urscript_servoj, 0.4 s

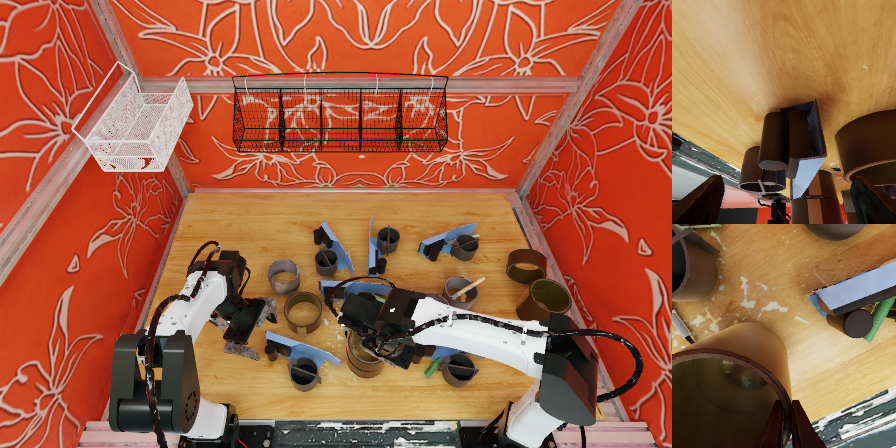R joints 62 97 76 -69 10 92, 165 -49 99, 15 -8 -99, -49 -87 0, 7. L joints -2 84 54 -68 22 -71, 203 235 78, -13 -38 -92, 95 -31 0, 91. Camera -126 68 894, 64 0 -77, 0 -100 0
servoj([1.0904, 1.6927, 1.3232, -1.2047, 0.1754, 1.6091]) # right
rq_move(235) # right
servoj([-0.0327, 1.4693, 0.9490, -1.1835, 0.3863, -1.2469]) # left
rq_move(3) # left

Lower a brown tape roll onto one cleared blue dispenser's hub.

servoj([1.0901, 1.6703, 1.3654, -1.2713, 0.1754, 1.6088]) # right
rq_move(255) # right
servoj([-0.0464, 1.4804, 0.9028, -1.1035, 0.3972, -1.2667]) # left
rq_move(0) # left
